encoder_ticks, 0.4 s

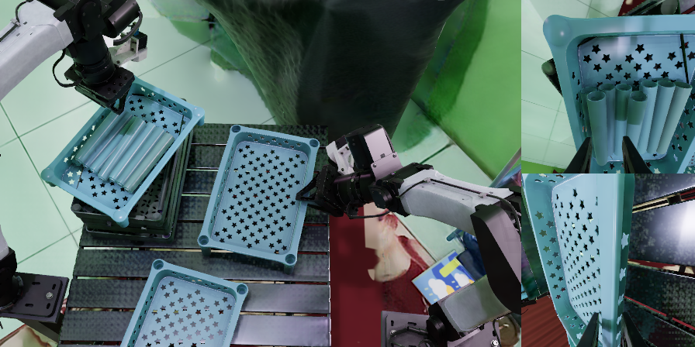R joints 34 87 38 -7 -32 51, 226 -137 64, 9 71 -70, -8 -69 -72, 22. L joints -27 111 111 -90 1 -2, 318 232 187, -1 -1 -100, -43 -90 1, 30. Camera -220 -93 988, 47 5 -88, 11 -99 0
2433,3037,2484,1963,1679,2626,22,1736,3308,3310,1020,2055,2022,30

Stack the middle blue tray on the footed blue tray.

2437,3028,2504,1921,1682,2620,74,1651,3179,3162,1051,2065,1912,29
